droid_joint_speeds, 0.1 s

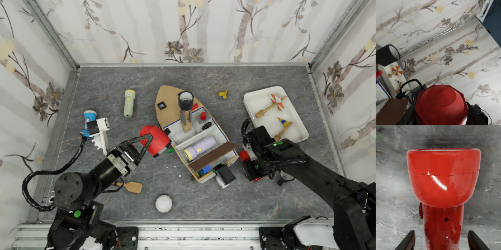R joints 23 84 48 -47 1 3, 219 -212 28, 4 2 -100, 34 -94 0, 60. L joints -19 34 28 21 30 -72, 222 135 345, 62 -76 19, -47 -16 87, 56. Camera 2 36 858, 45 0 -89, 0 -100 0

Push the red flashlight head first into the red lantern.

[0.00, 0.07, -0.06, 0.13, 0.00, 0.00, 0.40, 0.00, 0.00, 0.00, 0.00, 0.00, 0.00, 0.85]
